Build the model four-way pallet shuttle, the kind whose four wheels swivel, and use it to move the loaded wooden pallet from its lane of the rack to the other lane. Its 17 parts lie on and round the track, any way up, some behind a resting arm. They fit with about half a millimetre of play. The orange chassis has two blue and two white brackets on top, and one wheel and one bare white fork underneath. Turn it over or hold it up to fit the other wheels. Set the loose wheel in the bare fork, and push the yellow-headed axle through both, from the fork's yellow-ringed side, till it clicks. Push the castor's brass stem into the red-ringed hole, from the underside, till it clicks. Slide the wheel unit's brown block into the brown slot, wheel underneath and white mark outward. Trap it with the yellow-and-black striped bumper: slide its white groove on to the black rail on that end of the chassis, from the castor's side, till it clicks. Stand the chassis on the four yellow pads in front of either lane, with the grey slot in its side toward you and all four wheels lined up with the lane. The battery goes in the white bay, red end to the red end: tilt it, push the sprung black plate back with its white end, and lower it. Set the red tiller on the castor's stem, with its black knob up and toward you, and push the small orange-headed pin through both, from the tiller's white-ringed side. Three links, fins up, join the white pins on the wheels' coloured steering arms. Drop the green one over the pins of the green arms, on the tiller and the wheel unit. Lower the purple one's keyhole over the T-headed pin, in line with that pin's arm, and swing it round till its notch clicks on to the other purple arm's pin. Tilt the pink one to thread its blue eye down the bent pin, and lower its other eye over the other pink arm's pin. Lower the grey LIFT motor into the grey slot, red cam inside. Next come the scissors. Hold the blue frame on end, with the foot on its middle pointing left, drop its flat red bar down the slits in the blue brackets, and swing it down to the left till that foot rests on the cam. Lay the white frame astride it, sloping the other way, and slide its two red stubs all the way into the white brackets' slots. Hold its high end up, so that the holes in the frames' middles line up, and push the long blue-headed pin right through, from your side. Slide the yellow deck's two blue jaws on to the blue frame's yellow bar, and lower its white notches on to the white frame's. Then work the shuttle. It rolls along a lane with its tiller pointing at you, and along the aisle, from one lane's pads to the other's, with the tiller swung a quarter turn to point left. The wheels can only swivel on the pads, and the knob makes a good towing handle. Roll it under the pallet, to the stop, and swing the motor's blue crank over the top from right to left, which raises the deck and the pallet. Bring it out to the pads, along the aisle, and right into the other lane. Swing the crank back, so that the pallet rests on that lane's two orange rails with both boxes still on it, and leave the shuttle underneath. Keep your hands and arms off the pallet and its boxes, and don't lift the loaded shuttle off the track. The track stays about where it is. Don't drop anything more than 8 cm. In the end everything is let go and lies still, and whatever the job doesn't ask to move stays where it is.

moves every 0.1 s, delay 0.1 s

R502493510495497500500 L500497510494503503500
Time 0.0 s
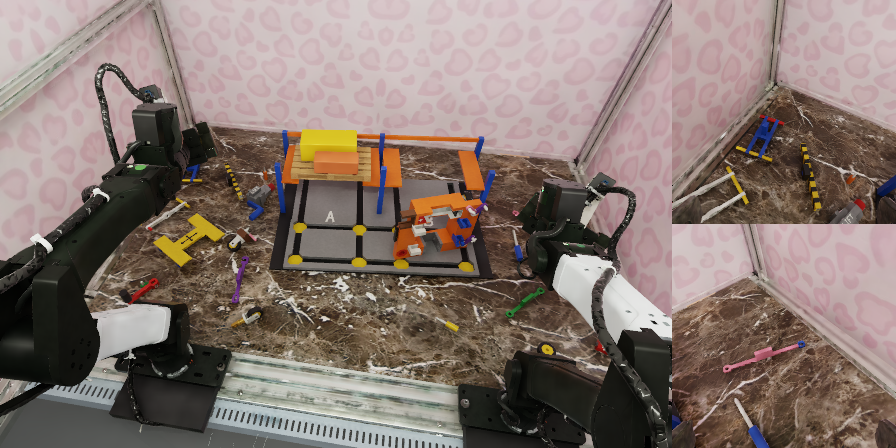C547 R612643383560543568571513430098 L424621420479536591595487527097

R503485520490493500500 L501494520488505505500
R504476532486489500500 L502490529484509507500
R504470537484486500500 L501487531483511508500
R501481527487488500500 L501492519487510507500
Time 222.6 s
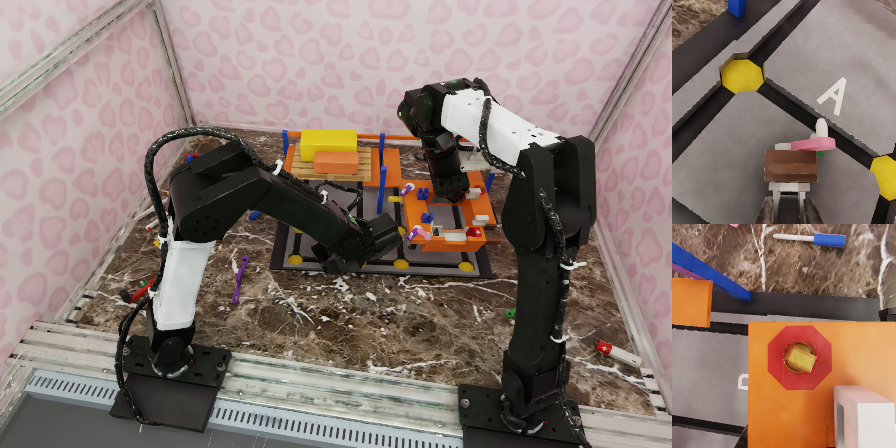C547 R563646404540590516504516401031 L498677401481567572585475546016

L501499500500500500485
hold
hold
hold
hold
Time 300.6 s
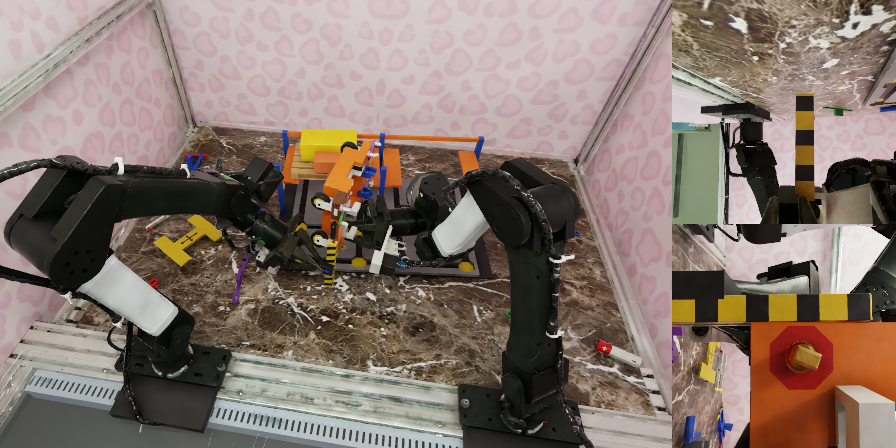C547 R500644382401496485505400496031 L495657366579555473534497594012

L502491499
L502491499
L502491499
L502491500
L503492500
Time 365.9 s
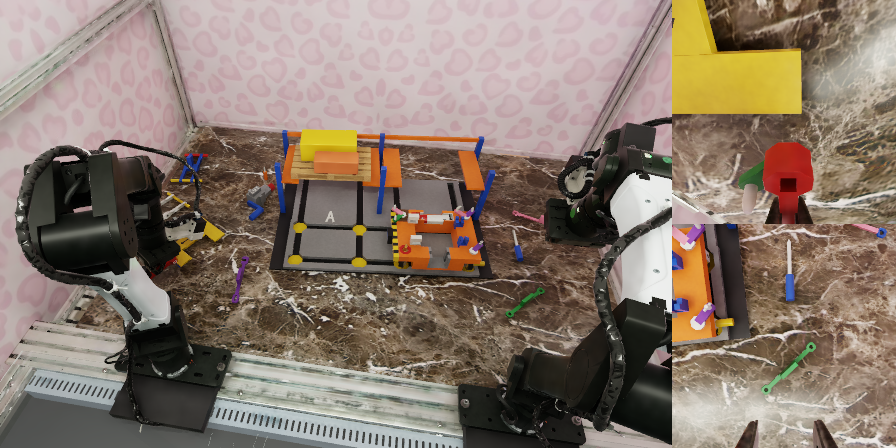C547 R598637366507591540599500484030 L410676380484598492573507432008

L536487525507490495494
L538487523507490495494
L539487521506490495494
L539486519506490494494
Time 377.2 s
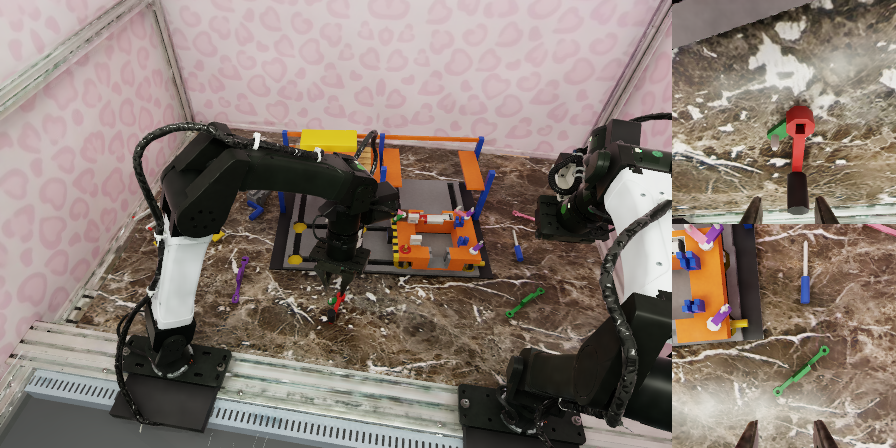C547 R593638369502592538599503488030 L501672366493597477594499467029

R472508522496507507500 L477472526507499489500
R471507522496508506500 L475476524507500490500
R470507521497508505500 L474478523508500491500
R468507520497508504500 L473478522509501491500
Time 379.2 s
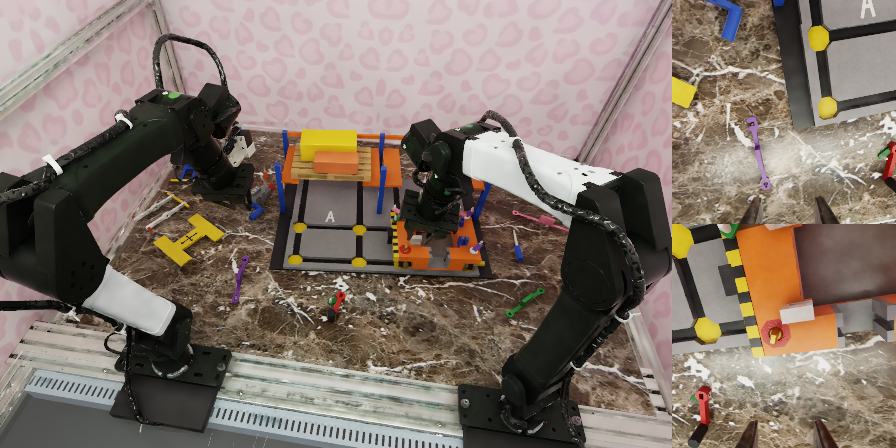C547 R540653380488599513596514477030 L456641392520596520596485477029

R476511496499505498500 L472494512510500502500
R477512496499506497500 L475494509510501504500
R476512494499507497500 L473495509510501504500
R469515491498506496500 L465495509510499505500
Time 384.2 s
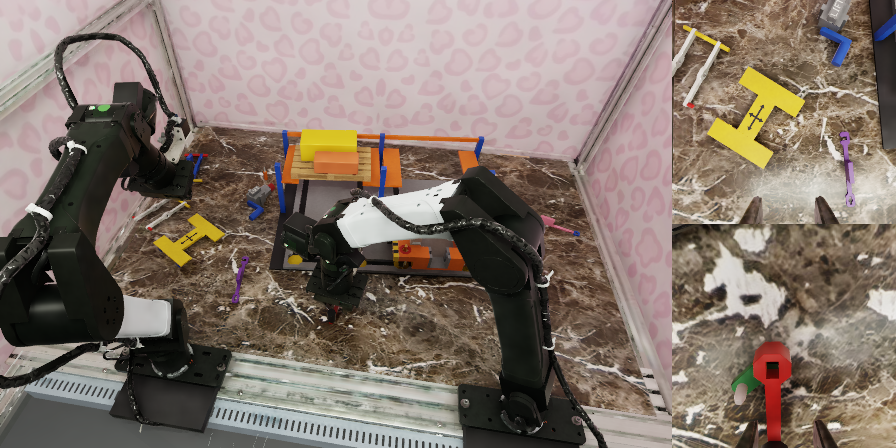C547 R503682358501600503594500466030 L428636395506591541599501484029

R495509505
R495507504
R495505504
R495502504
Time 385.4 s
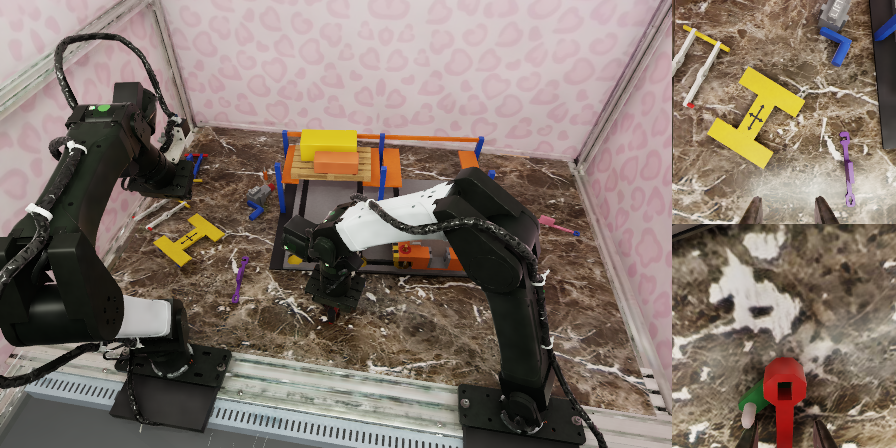C547 R502685359499600504594503466030 L428636395506591541599501484029

hold
hold
R500500499500499500469
R500500499500500500469
R500500499500500500488
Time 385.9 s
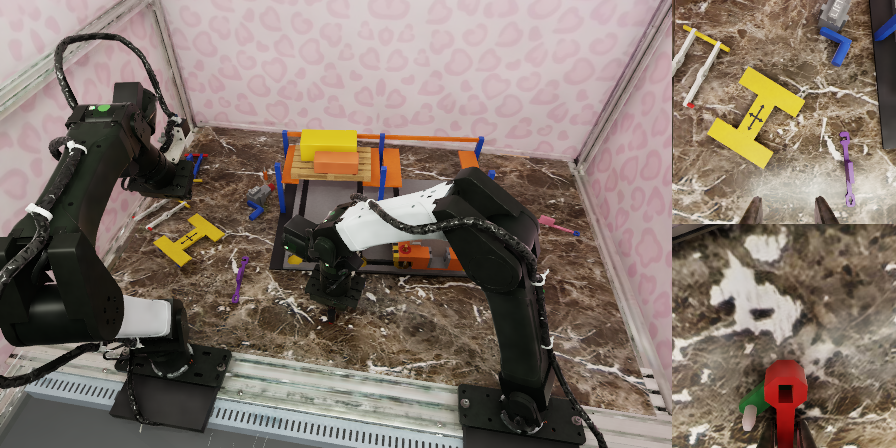C547 R502685360499600505594503466010 L428636395506591541599501484029

R501500499500500499493
R501500499500500499493
R501500499500500499493
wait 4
R501489500
R501478500
R506471507499501500493
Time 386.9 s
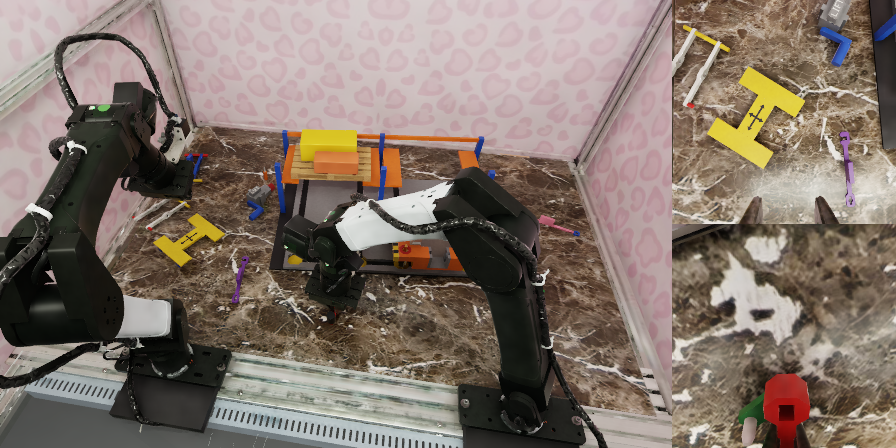C547 R502684359500600504594501466008 L428636395506591541599501484029

R509466515499502502493
R515466521498503503493
R519466523498503504493
R519466521497502505493
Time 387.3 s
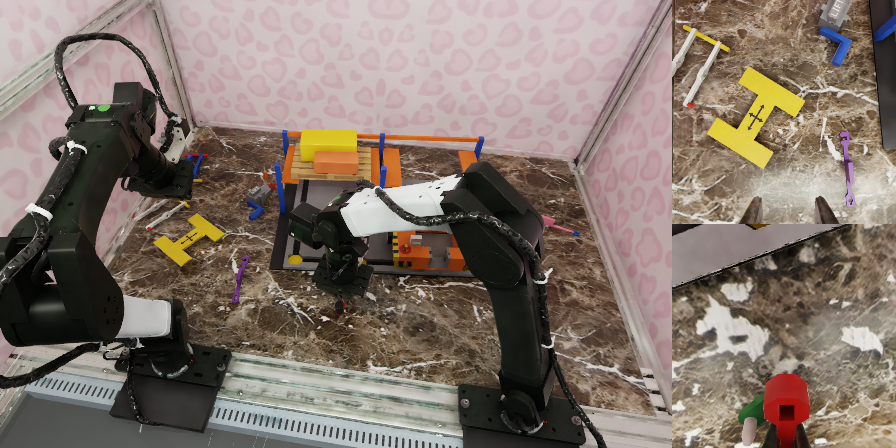C547 R507680364504600502593497462008 L428636395506591541599501484029

R517467518496501506493
R517467516496500506493
R518467516496500507493
R519467514496500507493
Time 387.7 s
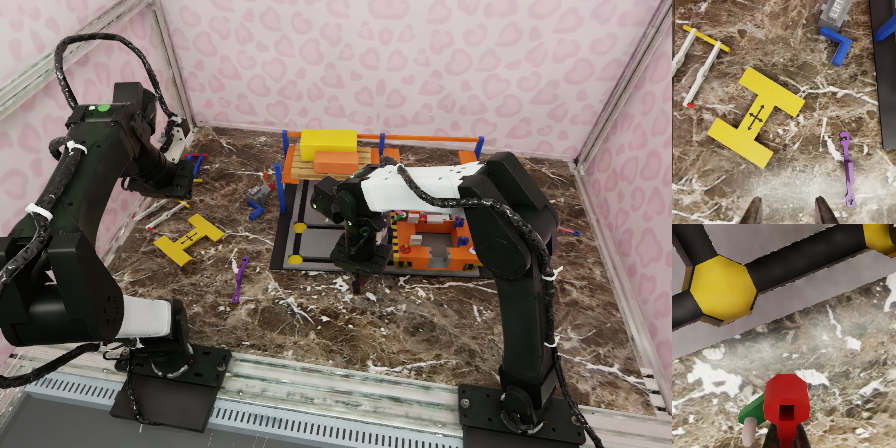C547 R516675371504600498591495458008 L428636395506591541599501484029

R519467513496500508493
R519466512497500508493
R520466511497500508493
R519467510497501508493
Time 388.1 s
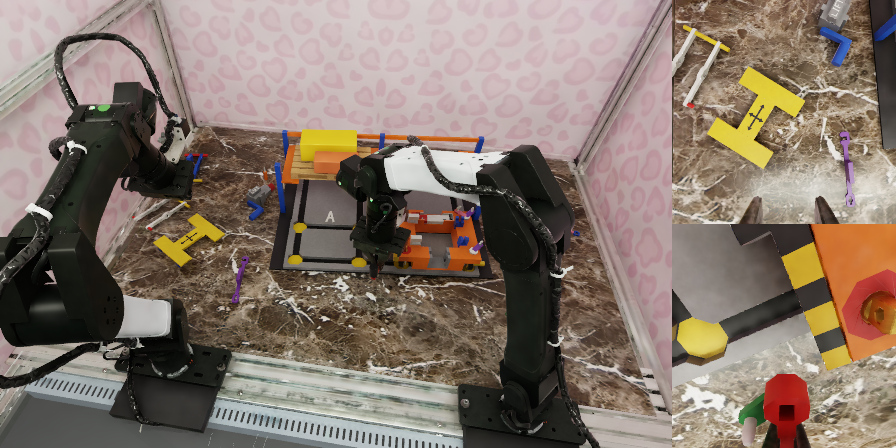C547 R525670377502600494589495455008 L428636395506591541599501484029

R517468507498500508493
R512471504499500508493
R508474502499499508493
R505477502500499508493
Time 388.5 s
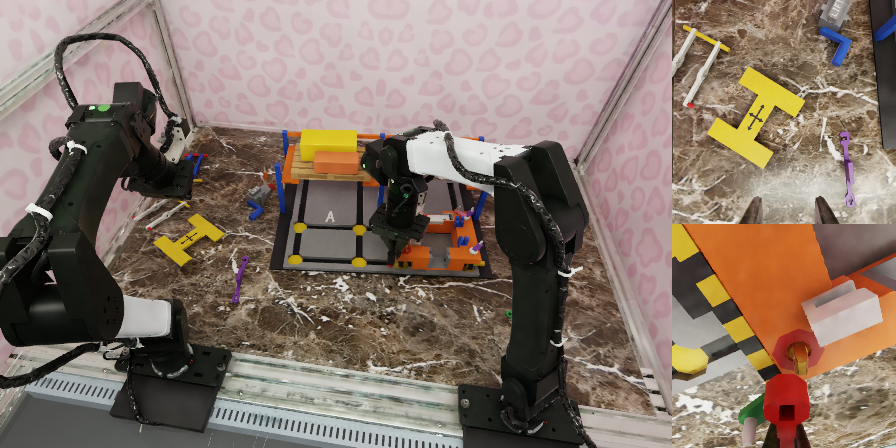C547 R533666380500599490588495452008 L428636395506591541599501484029

R503479503501499508493
R503480502501500507493
R499480502502500507493
R496484501502499506493
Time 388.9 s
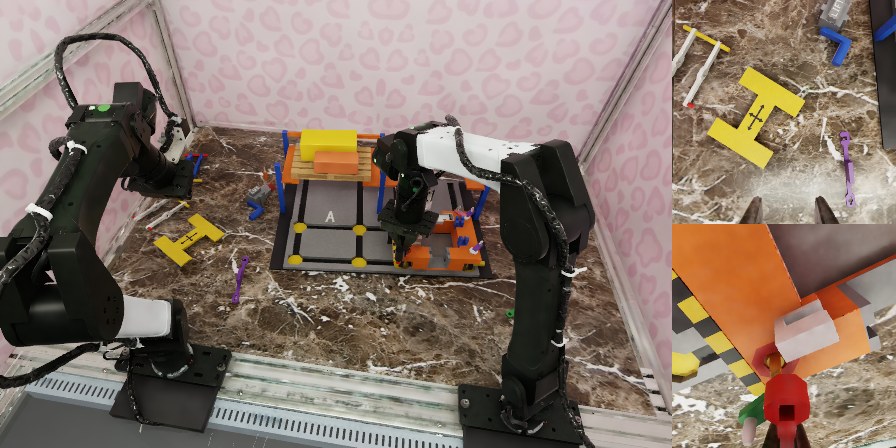C547 R536665381499599488588495452008 L428636395506591541599501484029

R493487501503499506493
R493490501503499506493
R493493501503500506493
R493492499502500506493
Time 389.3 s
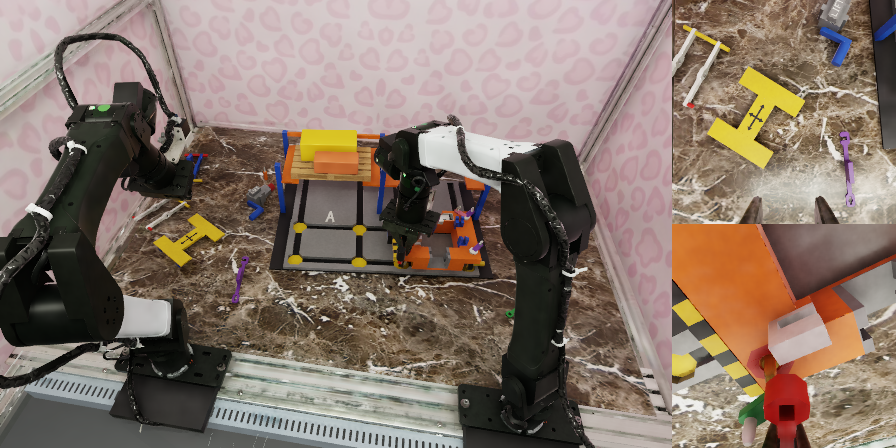C547 R537665381499599487588495452008 L428636395506591541599501484029

R493491500502500506493
R493490500502500506493
R493490500502500506493
R493490500502500506493
R493490500502500506493
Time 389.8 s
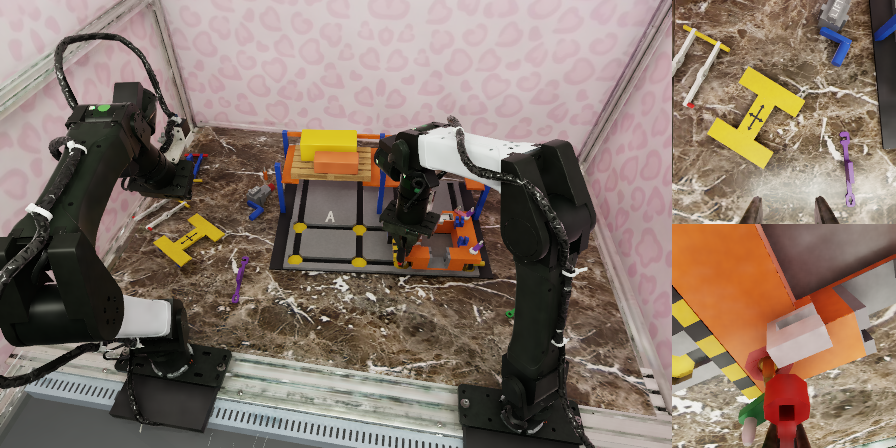C547 R537665381498599487588495452008 L428636395506591541599501484029

R494490501502500505493
R496492501502500504493
R498496501
hold
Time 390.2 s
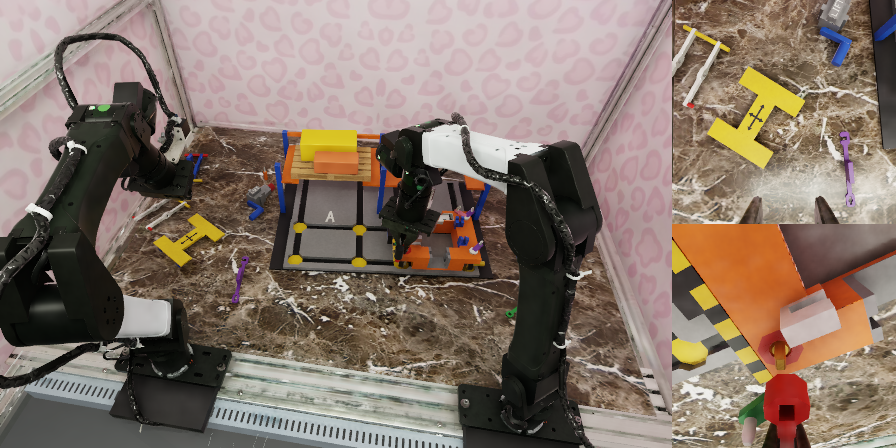C547 R535663381494599489588500452008 L428636395506591541599501484029

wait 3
R499503500
R497504500
R498506500
R498508500
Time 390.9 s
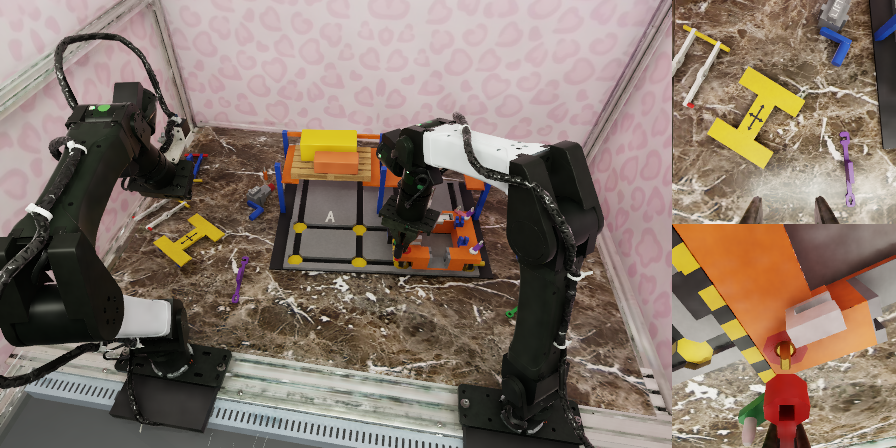C547 R535663381493599490588501452008 L428636395506591541599501484029

R499509499
R499509499
R499508499
R499507500
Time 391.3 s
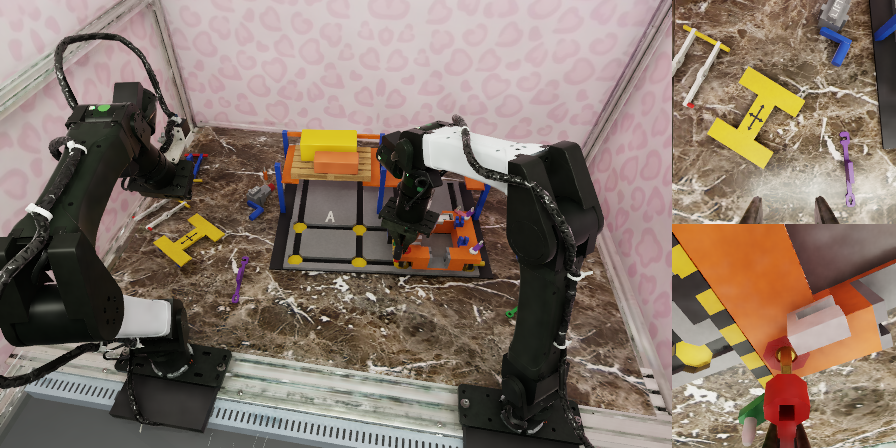C547 R535664381493599490588502452008 L428636395506591541599501484029

R499505500
R500505499
R500505499
R500505499
R500504499
R500504499
R500504499
R500504499
R500504499
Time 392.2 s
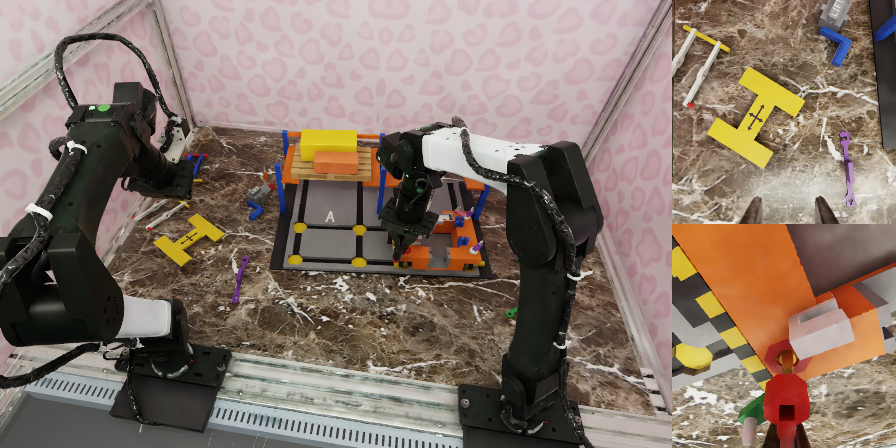C547 R535665382493599490588502452008 L428636395506591541599501484029

R500502500
hold
hold
hold
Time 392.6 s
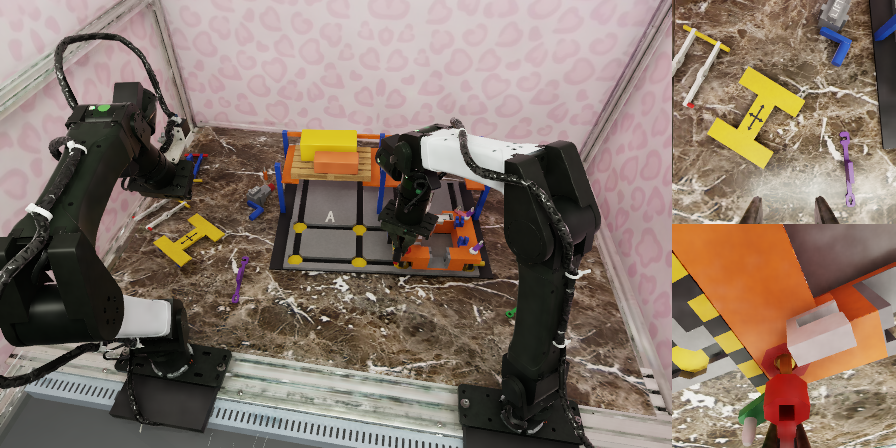C547 R535666382493599489588501452008 L428636395506591541599501484029

hold
R500500500
hold
R500501500
R500502500
R500502500
R500503500
R500503500
R500504499
R501504499
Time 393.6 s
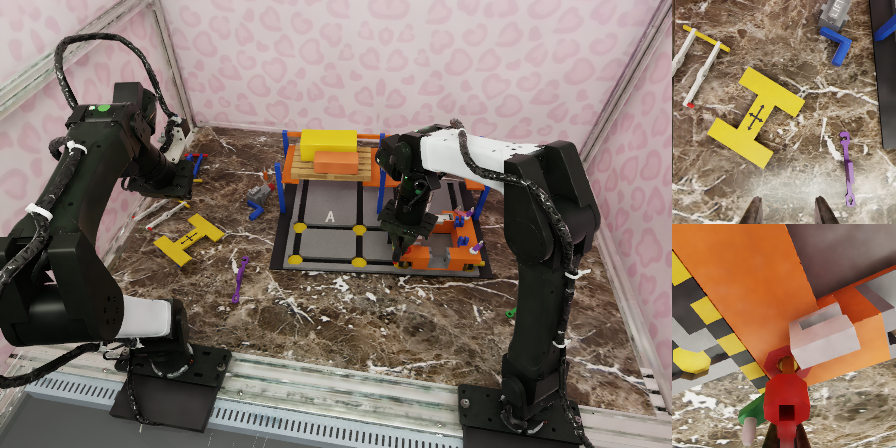C547 R535666382493599490588501452008 L428636395506591541599501484029

R501504499
R500503499
R500502500
R500502499
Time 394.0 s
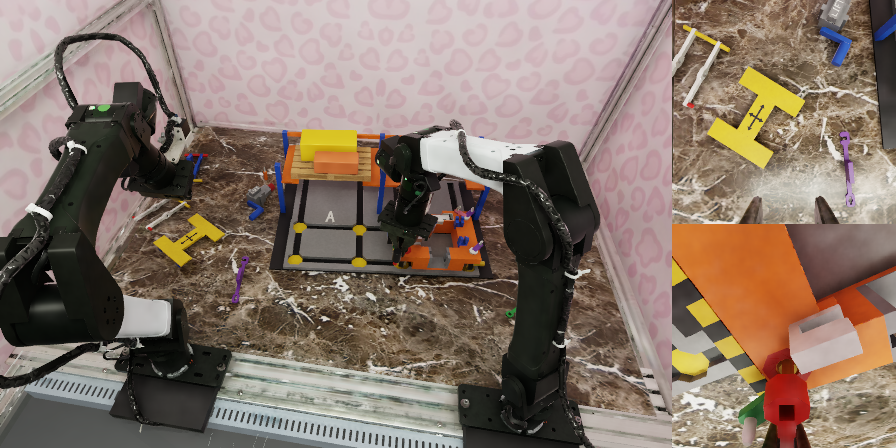C547 R535667382493599489588501452008 L428636395506591541599501484029

R501502499
hold
hold
hold
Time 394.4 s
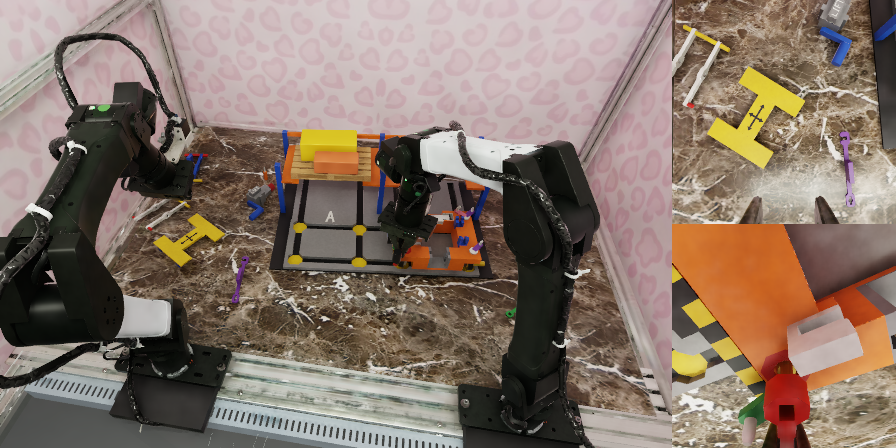C547 R535667381493599489588501452008 L428636395506591541599501484029

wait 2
R500502500
R500505500
R500507501
R500508501
R500507501
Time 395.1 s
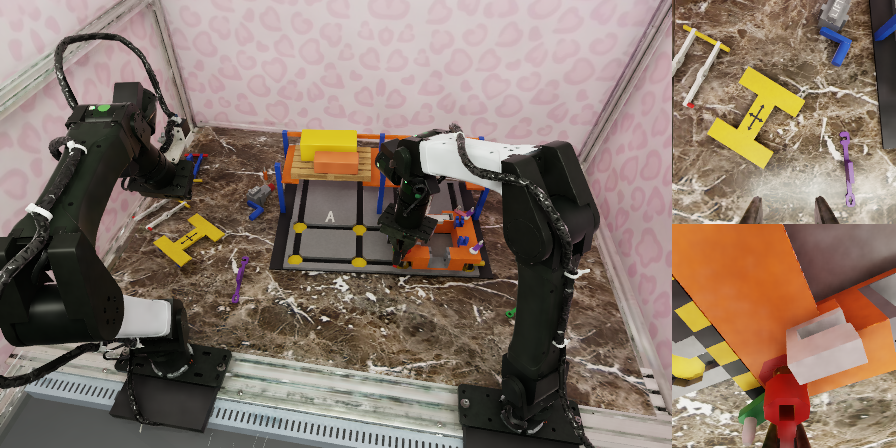C547 R535668381493599489588501452008 L428636395506591541599501484029

R500505501
R500503501
hold
R500501501
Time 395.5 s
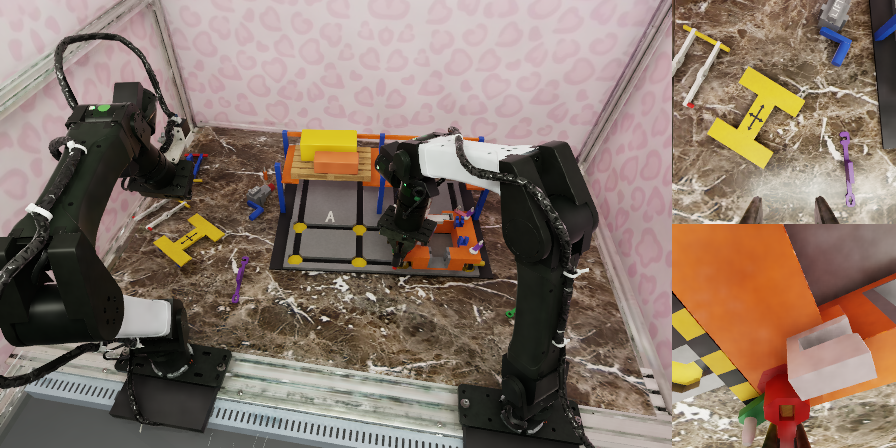C547 R535670381493599489588501452008 L428636395506591541599501484029

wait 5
R500500501501499500514
R500500500501499500505
hold
hold
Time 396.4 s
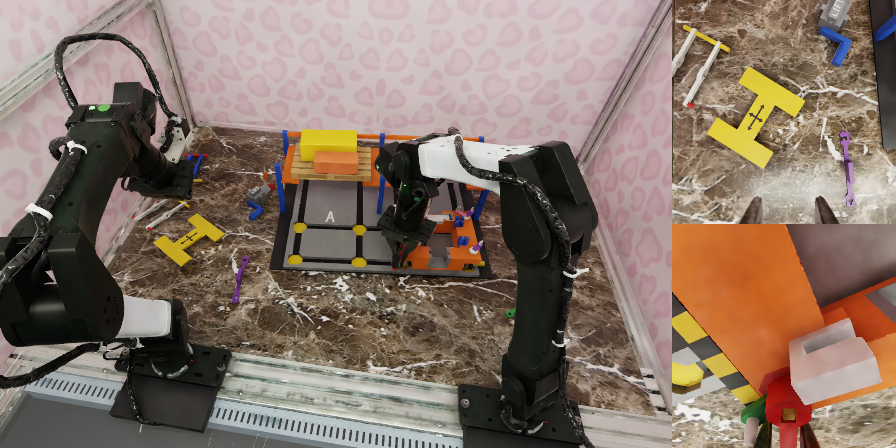C547 R535670382493599489588501452015 L428636395506591541599501484029

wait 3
R502488501
R503478502500501499500
R504466503
R503456505
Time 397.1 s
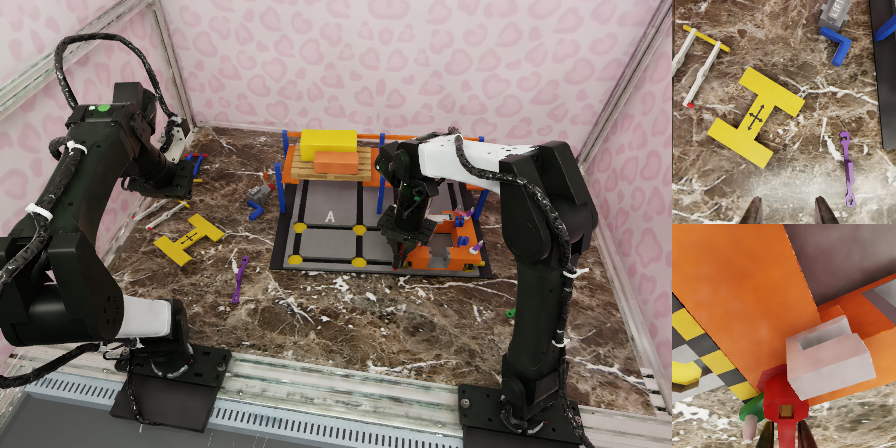C547 R535669382493599489588501452013 L428636395506591541599501484029

R504465502
R505477497
R506488494
R504489496
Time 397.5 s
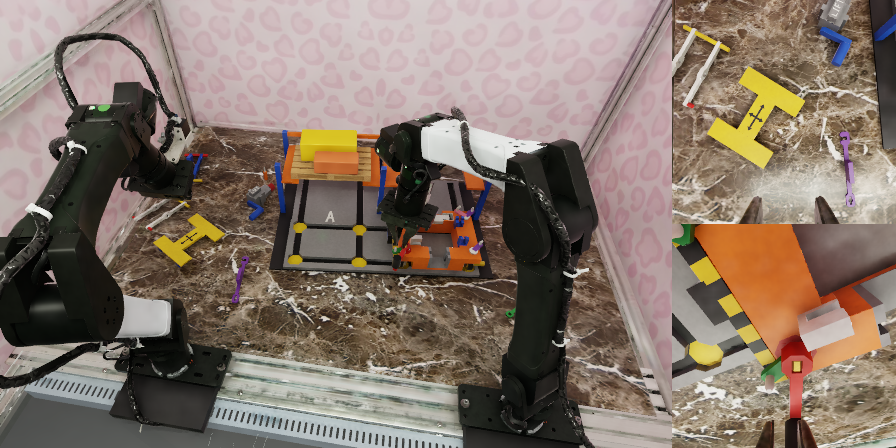C547 R535661383493599490588501452013 L428636395506591541599501484029

R503489499
R502490500
R501490501
R501491502
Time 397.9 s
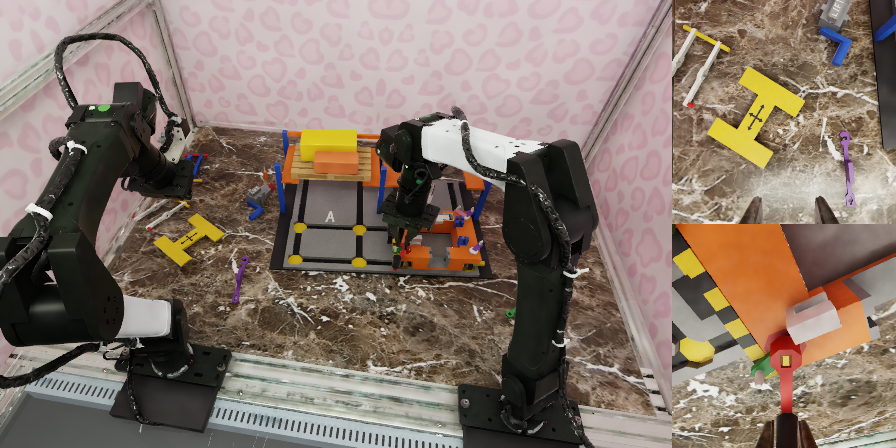C547 R535661382494599488588499452013 L428636395506591541599501484029

R500493502
R500496502
hold
hold
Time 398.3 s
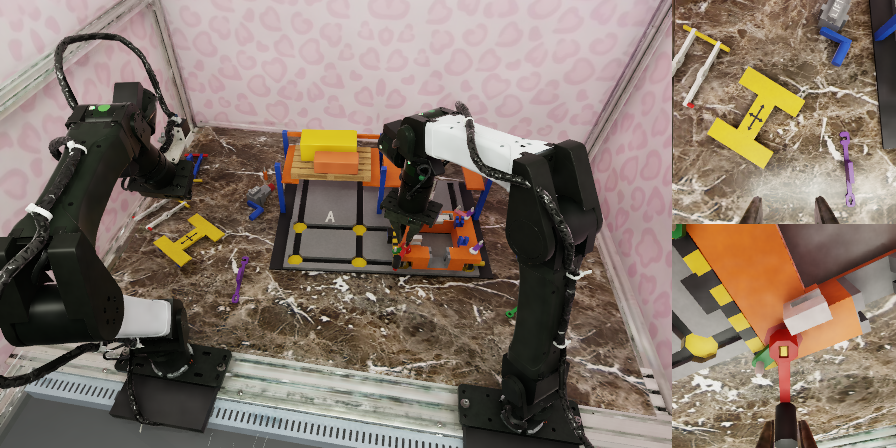C547 R536658382494599489588500452013 L428636395506591541599501484029

hold
R512495503502498502500 L503501512501503499500
R524489505505497503500 L507502524502506498500
R535484505508496503500 L510503536504508497500
R539483502509494503500 L512500544508511497500
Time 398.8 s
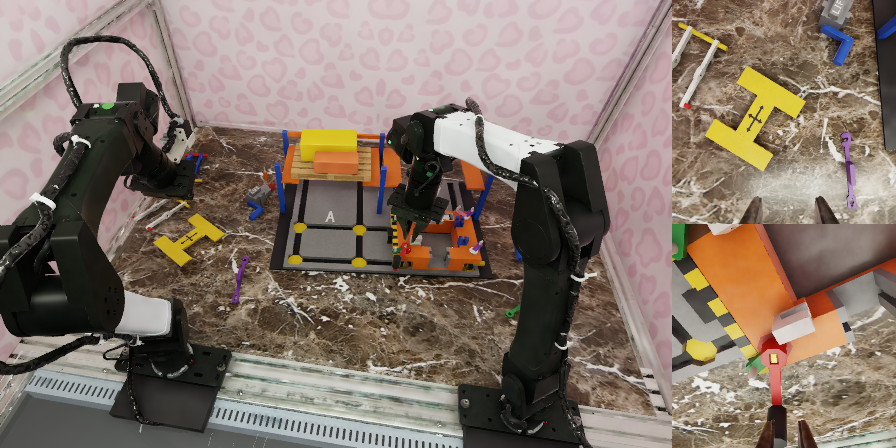C547 R540656384492599492588503452013 L428638397507592538599500483029

R537486502509492503500 L514496547511512497500
R537490501509491502500 L515496549512512497500
R537492500509490501500 L516497550511513496500
R537492499510490501500 L516498551511513496500
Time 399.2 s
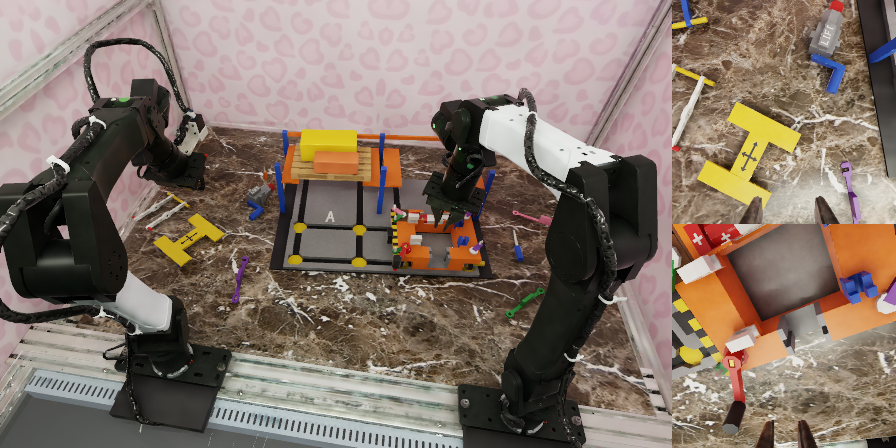C547 R554649384489599502589510455013 L431642409512591540597498475029

R524496501508491501500 L513494539510511497500
R524496499508491500500 L514495538511511497500
R526497497509491499500 L515497539511512496500
R533495494511490498500 L517501546512513496500
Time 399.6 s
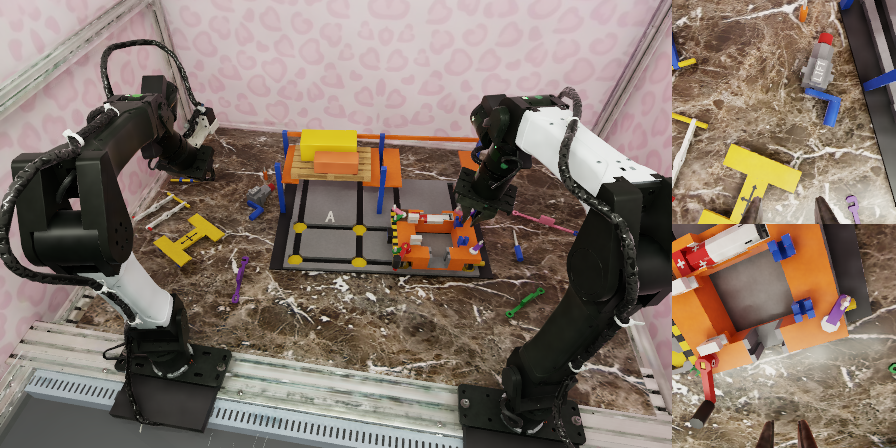C547 R565645383489599510591514462013 L434645419518588543594497467029

R525495498509493499500 L514500536510510497500
R524495497510491498500 L516500536511511497500
R525497495510491496500 L517499539512512496500
R532497490511490495500 L518504545512513496500
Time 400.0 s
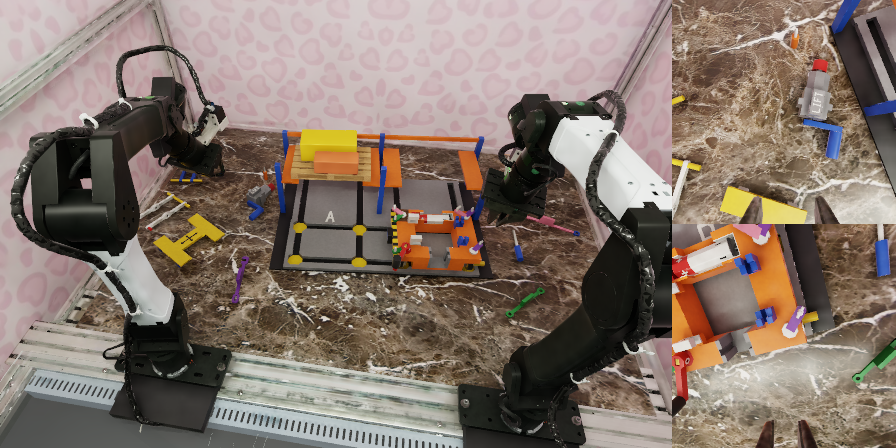C547 R576641379491598519593515467013 L437649429524586545591496459029

R524497495510492496500 L515501536510511497500
R522497496510491495500 L517502536511512496500
R523499494510491493500 L519502538513513496500
R526499490510491492500 L520507542513514496500
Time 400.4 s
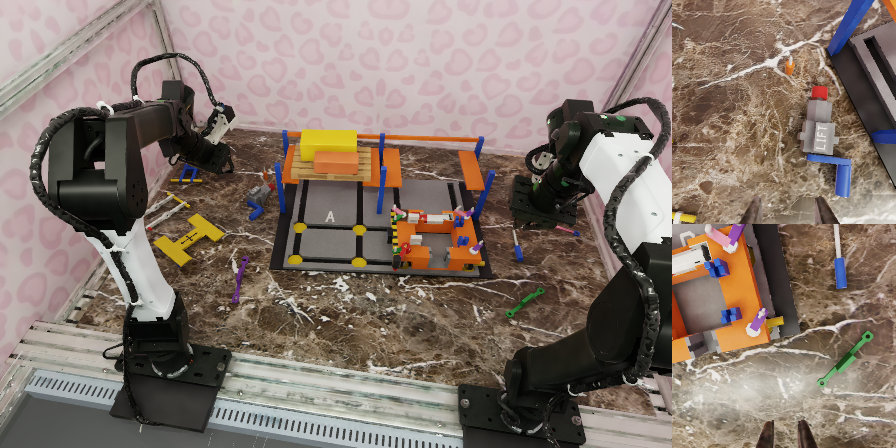C547 R586638374496596528596512473013 L440654438530583547588496452029

R526497491510492492500 L521512541512514496500
R520498495509491492500 L520509538513514496500
R514502499507492493500 L519504534513513496500
R509504503505493496500 L516497526512510496500
